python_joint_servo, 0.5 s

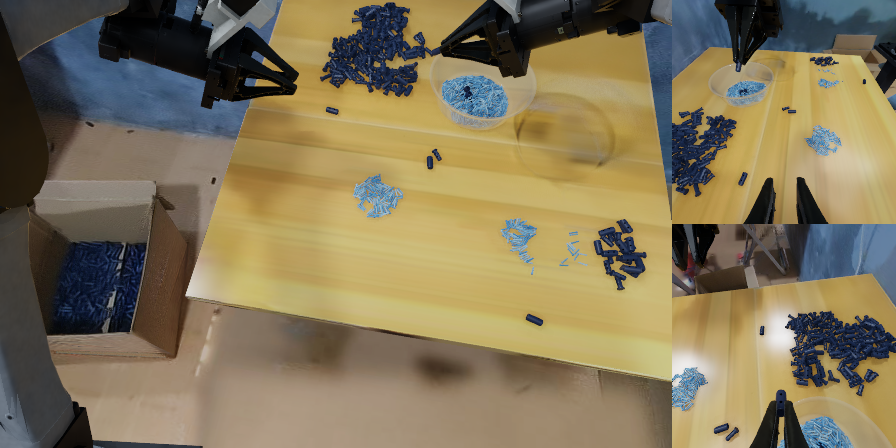R joints 14 130 107 -33 -46 -45, 499 -61 128, 20 79 -58, 96 -27 -3, 7. L joints -2 130 103 -61 68 87, 434 137 130, -2 -93 -38, -100 2 2, 18. Camera 37 58 557, 44 3 -90, 4 -100 -1
right.servo_j([0.242, 2.265, 1.864, -0.577, -0.803, -0.785])
right.gripper.move(0.007)
left.servo_j([-0.035, 2.268, 1.800, -1.064, 1.184, 1.513])
left.gripper.move(0.018)

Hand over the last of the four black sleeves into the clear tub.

right.servo_j([0.188, 2.336, 2.014, -0.825, -0.611, -0.863])
right.gripper.move(0.001)
left.servo_j([-0.027, 2.267, 1.802, -1.064, 1.184, 1.505])
